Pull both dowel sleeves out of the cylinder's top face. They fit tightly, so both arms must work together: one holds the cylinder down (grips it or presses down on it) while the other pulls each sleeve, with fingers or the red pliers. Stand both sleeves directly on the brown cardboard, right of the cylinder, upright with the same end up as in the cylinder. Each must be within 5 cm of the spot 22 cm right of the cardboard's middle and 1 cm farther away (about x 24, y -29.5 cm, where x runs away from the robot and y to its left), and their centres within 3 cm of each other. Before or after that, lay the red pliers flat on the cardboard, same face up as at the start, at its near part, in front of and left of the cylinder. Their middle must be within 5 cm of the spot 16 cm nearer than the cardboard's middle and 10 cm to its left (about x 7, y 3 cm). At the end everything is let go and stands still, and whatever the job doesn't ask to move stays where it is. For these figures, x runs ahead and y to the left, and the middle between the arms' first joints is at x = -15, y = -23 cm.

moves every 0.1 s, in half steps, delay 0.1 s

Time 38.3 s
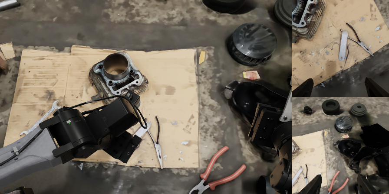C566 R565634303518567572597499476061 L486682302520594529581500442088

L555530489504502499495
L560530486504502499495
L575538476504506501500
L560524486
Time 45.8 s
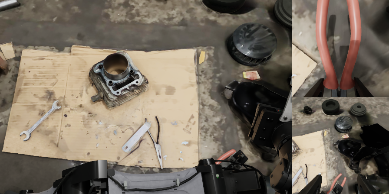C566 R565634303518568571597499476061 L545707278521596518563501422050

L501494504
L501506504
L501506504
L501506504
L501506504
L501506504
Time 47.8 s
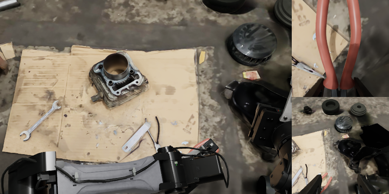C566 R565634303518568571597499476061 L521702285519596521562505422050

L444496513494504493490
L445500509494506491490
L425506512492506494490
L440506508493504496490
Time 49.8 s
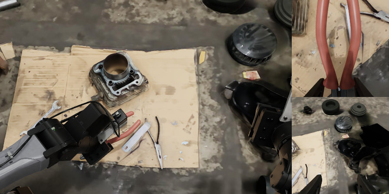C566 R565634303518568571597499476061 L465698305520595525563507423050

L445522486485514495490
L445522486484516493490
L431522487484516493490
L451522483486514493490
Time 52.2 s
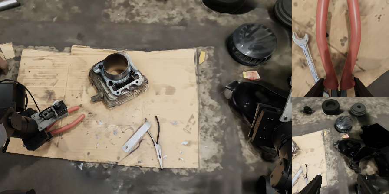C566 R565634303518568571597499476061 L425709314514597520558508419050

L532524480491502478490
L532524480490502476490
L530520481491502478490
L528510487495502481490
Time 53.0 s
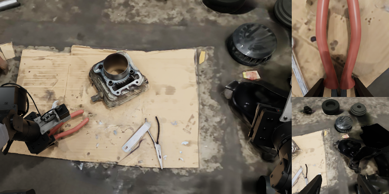C566 R565634303518568571597499476061 L428712312523596517557500418050

hold
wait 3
L498508499
L498516499
L498524499
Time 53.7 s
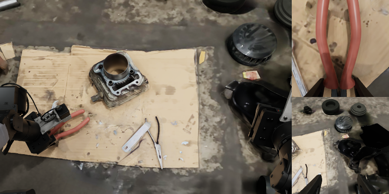C566 R565634303518568571597499476061 L429713311524596516557499418050

L498528500
L499520502
L497510507
L497506507502500501518
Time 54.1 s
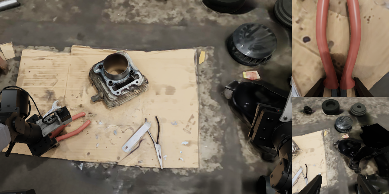C566 R565634303518568571597499476061 L429715311524596515557498418050

L497506507502500501518
L499506506502500501516
L495510497
L494510491495498503500
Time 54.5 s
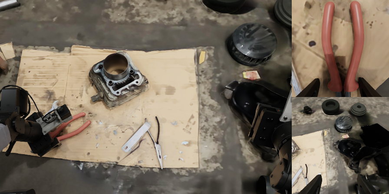C566 R565634303518568571597499476061 L429715313525595519557501418066

L495512487493498504500
R482512510502498500500 L495486487493500504500
R464524521 L496458491495498503500
R446534531506498499500 L498434499496498499500
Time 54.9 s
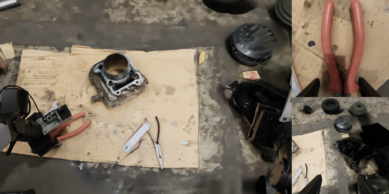C566 R563638304517570569597500477061 L429715312526595517557499418066

R435522538514498497500 L500414510497500495500
R438510541521500495500 L505408513495500489500
R465490533523504495500 L506434501493500489500
R466490537524506496493 L514442497488502482500
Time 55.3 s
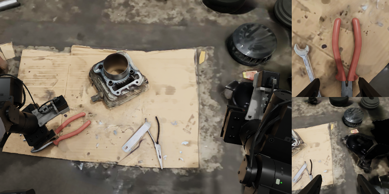C566 R551647308512571569599500483061 L429703317528594519557499418066

R460496540524506496493 L518442498484504477500
R441508545522502497500 L521430511482504469500
R455498537520502497500 L519442510488504474500
R460494538522506499500 L524444505485506473495
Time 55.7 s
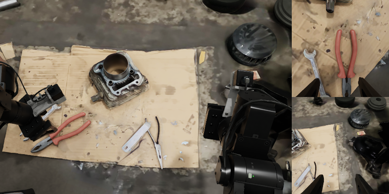C566 R542653312511569571599499486055 L431696320537592514557490418066

R457496543524506498500 L530442503484506469495
R440512549522502499500 L530432514484504467500
R456504539520504499500 L525444509487504472500
R459504545520506499493 L530450507485504471500
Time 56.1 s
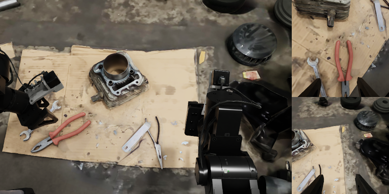C566 R534657316510566574599499488055 L434689325548587510553480418062

R454510550520506499493 L533452509482504469500
R439524555518502500500 L538448520484504465500
R453518546517504502500 L532454513487502470500
R455514545517504502500 L540458519487502470483
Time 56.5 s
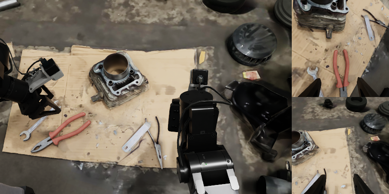C566 R525663321509564576599498490048 L438685329559581505549469418062

R450510549519504504500 L548462528484502469483
R434520552519502502500 L558462544484504465491
R448518543517504502500 L551468531485502471500
R450516542517504502494 L554472530485500471487
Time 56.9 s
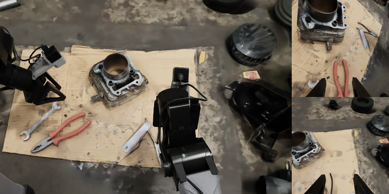C566 R516669327508561579600498492047 L444683337569572501542460419042

R447512545519504504494 L558474536482500469487
R432518551519502504500 L565476550482500465493
R446516540515502503500 L554480537483500471500
R446516540515504503500 L553480535481498472487
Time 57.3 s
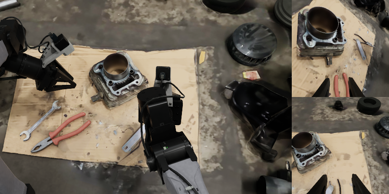C566 R508673332506559581600497494043 L451683345576564497537453420033

R442512540517504504500 L555476542483498471487
R427518546517502504500 L565478557482498467493
R441510538515502505500 L552482537481500472500
R440500543518504506491 L551482535481498472489
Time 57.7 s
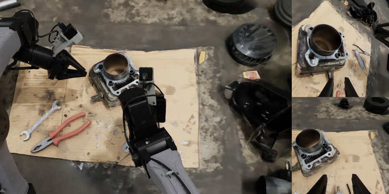C566 R498682335506558581600496496041 L459684354584554494530445422018

R436488550522504507491 L550478540483498471489
R419492558522504507495 L559476548482500469494
R433488549520504508500 L547480534481500474500
R437486546518504508495 L538482520480500478500
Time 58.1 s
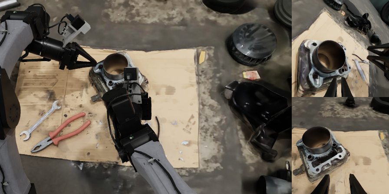C566 R489686339505557582600495497035 L465684362588546492523442422009

R443480544518504508495 L527480510481498482500
R437482546518504508500 L526478512484498483500
R439486539518504508500 L525482509484500485500
R450488532516504507500 L522484507485500487500
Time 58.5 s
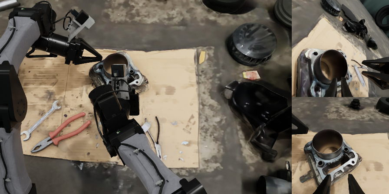C566 R482688343504554584600496498030 L468683365591541491520438424009

R465482527514504507500 L516486500485500489500
R469478526514504507500 L511486495486498491500
R469476526514504509500 L509486494486498493500
R465480527514504507500 L509486494486500493500
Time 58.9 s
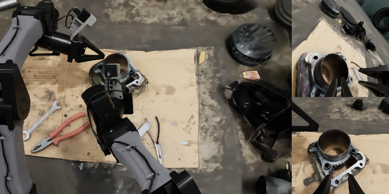C566 R479689345504553585600496498030 L469683366592539491519437425009

R465484525512504507500 L509488494488500495500
R466484522512504507500 L509488494488500495500
R468484522512504507500 L506490492491500496500
R470482521512504507500 L505494495493500496500
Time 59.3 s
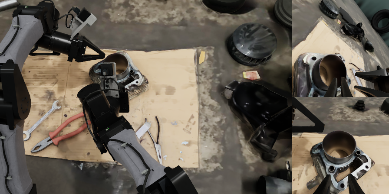C566 R476690346504552585600496498030 L470682365592537490518434427009

R474482519512504505500 L501496498
R477480518512504505500
R481478515512504505500
R481478517510504508500
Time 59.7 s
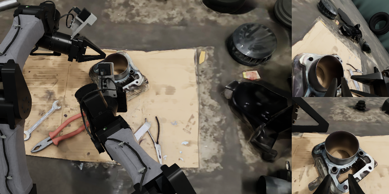C566 R475691347504552585600496498030 L470681365593535489517432429009

R481478517510504508500
R481478515510502508500
R484484512510502506500
R491492506505502503500
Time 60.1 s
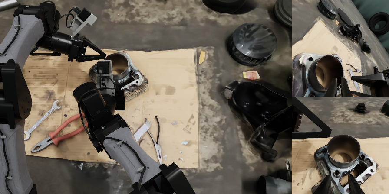C566 R473688348503549587600498497030 L470681365593535489517432429009

R497496505
hold
hold
hold
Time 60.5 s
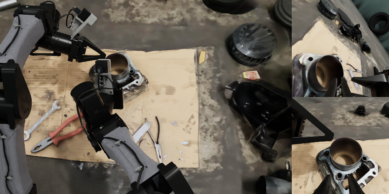C566 R473688349504548588600499496030 L470681365593535489517432429009

hold
R501514506 L502510500
R501524512 L504520499
R500534516 L508532500
R500536516500502500500 L510540498
R499528515 L512542497
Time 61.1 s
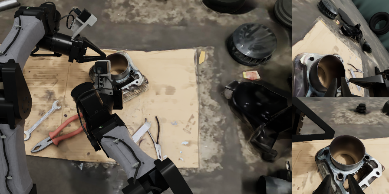C566 R472693350504549587600498496030 L470684365593535489517433428009

R501518512 L512538497
R503508512 L510530498
R504504509 L506528499499500502500
R504506507 L501526498499500504500
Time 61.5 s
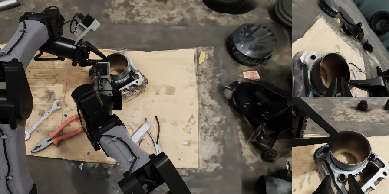C566 R472695351504549587600499496030 L471687364593535489517433428009

R503510505 L499530496497500507500
R505514505 L499536494496500509500
R507514504 L499538494494500510500
R507512503 L499538494494500510500
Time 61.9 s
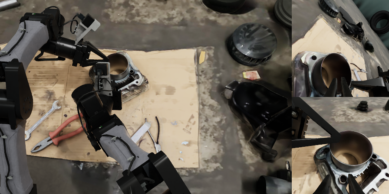C566 R471696352504548588600499496030 L471688365593535489517433427009

R507508503 L499534494494500510500
R507508503 L499534494494500510500
R508510500 L499534494496500509500
R508510500 L499534494496500509500
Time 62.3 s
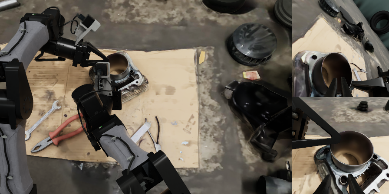C566 R471696352504548588600499496030 L471688365593535489517433428008

R508508500 L499532494496500509500
R508508500 L496532493496502511500
R508508500 L496532493497502513500
R506508499 L496532493499502513500
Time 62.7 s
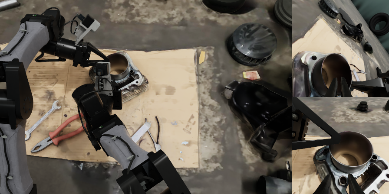C566 R472696352504547588600500495030 L472688365594534489517432429008

R501508498 L496530493499502513500
R499506496 L496530493499502513500
R499506496 L496530493499502513500
R499506496 L496530493499502513500
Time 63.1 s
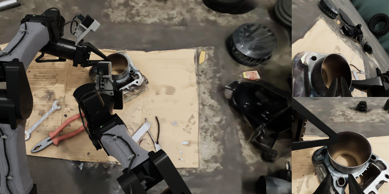C566 R472696352505548588600500495030 L472688365594533490516432429008

R499506496 L496530493499502515500
R499506496 L496530493497502515500
R499504496 L496530493499502515500
R500504498 L496530493499502515500
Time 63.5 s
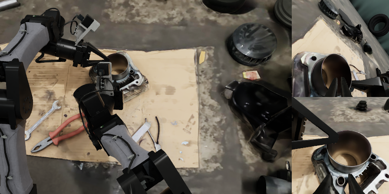C566 R472697352505548588600499495030 L472688365594532490516431429008

L496530493499502515500
L496530493499504515500
L496530493499504515500
L496530493499504515500
R502504500500500500488 L490554492495504524500
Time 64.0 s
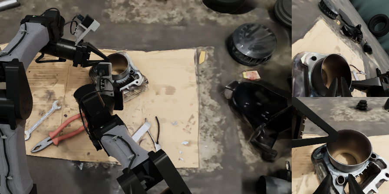C566 R472697352504548588600499495030 L472688365594532490516431429008

R504510501500500500488 L483578490493506532500
R504508501500502500475 L483578490493506530500
R504506501500502500481 L483576490493506530500
R506506501500502498483 L483576490493506530500
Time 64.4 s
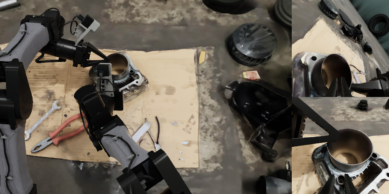C566 R472698352504548588600500496018 L472688365594532490516431429008

R506506501500502498483 L483576490493506530500
R506506501500502498483 L483576490493506530500
R503484505504502501490 L483578490493506530500
R503464512509504504490 L483580490493506530500
R500434518518506508490 L481588488492506535500
R498404525526506514490 L478598487490506537500
R495382532533508517490 L476606485489506540500
R496352536540510523490 L476606485489506540500
R496354534540510523490 L476604485489506540500
R496354534540510521490 L476604485489506540500
R496354534540510521490 L476604485489506540500
R496354534540510521490 L476604485489506540500
R496354534540510521490 L476604485489506540500
R496354534540510521490 L476604485489506540500
R496358534540508521490 L476604485489506540500
R496358534540508521490 L476604485489506540500
R495332538547510526490 L476604485489506540500
R494334536545510526490 L476604485489506540500
R496338536545510526490 L476604485489506540500
R496338536547510526490 L476604485489506540500
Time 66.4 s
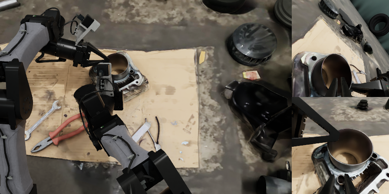C566 R472697352504549587600499496018 L472688365594533490516432429007

R494338536548510528490 L476604485489506540500
R496338536547510526490 L476604485489506540500
R496338536547510526490 L476604485489506540500
R496340536547510526490 L476604485489506540500
R496342536548510528490 L476604485489506540500
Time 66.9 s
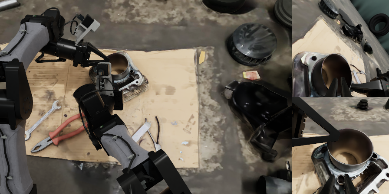C566 R472697352504549587600498496018 L472688365594533490516432429007

R496344534548510528490 L476606485489506540500
R496346534548508528490 L476606485489506540500
R494348534548508528490 L475606483489506540500
R486358530546504528488 L475606483489506540500
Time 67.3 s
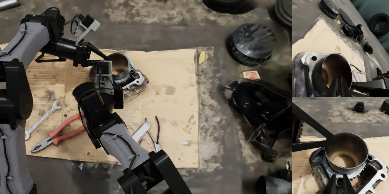C566 R474673357510530595599509487000 L472688365594533490516432429007

R477502505509488510500 L475604483488506538500
R451774510443476466500 L475604483488506538500
R419922542405468438500 L475604483488506538500
R414932545400466435500 L475604483488506538500
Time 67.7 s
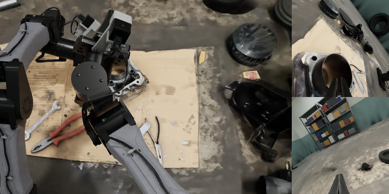C566 R481622354518487598589544490000 L472688365594533490516432429007

R419904533405466438500 L475604483488506538500
R422884529408466441500 L475604483488506538500
R422882529408466441500 L475604483488506538500
R424874526411466443500 L475604483488506538500
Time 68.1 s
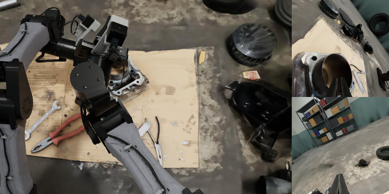C566 R480629355517491598590541488000 L472688365594533490516432429007

R429846521415466446500 L475604483488506538500
R442800514425468454500 L475604483488506538500
R452744507438474463500 L475604483488506538500
R464692502450478471500 L475604483488506538500
